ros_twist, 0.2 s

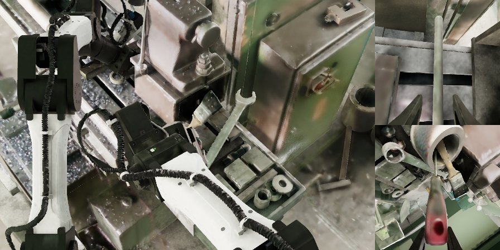R 301 124 172, 77 0 -64, 46 70 55, 26. L 522 424 19, 54 -36 -76, -32 -92 21, 40. Camera -111 -102 891, 50 30 -81, 51 -86 0

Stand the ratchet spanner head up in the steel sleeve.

right_twist: {linear: {x: 0.032, y: -0.006, z: -0.023}, angular: {x: 0.13, y: 0.12, z: 0.00}}
right_gripper: {position: 0.000}
left_twist: {linear: {x: 0.000, y: 0.000, z: 0.000}, angular: {x: 0.00, y: 0.00, z: 0.00}}
left_gripper: {position: 0.039}
